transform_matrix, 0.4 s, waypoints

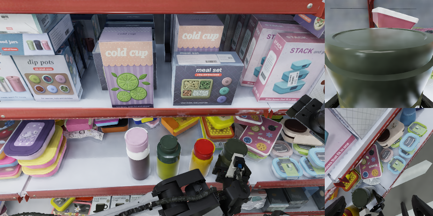R 268 -414 360, 57 -37 -74, -73 -64 -25, 93. L 337 -287 79, 96 -27 -2, -27 -96 -2, 85. Camera -86 3 757, 73 -3 -68, -3 -100 1
right matrix: 0.379 -0.732 0.566 0.268 -0.680 -0.635 -0.367 -0.414 0.628 -0.245 -0.738 0.360; gripper: 0.093
left matrix: 0.012 -0.268 0.963 0.337 -0.027 -0.963 -0.268 -0.287 1.000 -0.023 -0.019 0.079; gripper: 0.085

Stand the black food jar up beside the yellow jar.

right matrix: 0.379 -0.732 0.565 0.268 -0.679 -0.635 -0.367 -0.415 0.628 -0.245 -0.738 0.360
left matrix: 0.010 -0.296 0.955 0.338 -0.025 -0.955 -0.295 -0.290 1.000 -0.021 -0.017 0.072; gripper: 0.064
